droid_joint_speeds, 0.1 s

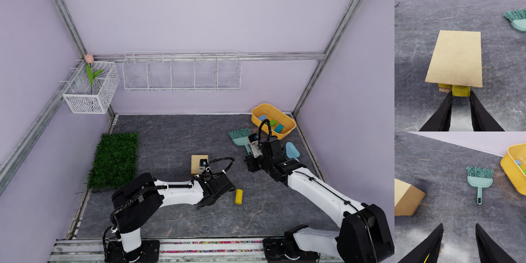R joints 20 73 47 -20 0 -1, 335 -182 139, 65 23 -72, 34 -94 0, 54. L joints -62 103 59 -25 -42 -58, 270 29 62, 71 7 -70, 8 -100 -3, 29. Camera -126 59 878, 64 -1 -77, -1 -100 0

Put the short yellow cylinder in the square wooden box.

[0.00, 0.00, 0.00, 0.00, 0.00, 0.00, 0.40, 0.00, -0.02, -0.02, 0.01, 0.02, 0.02, 0.80]
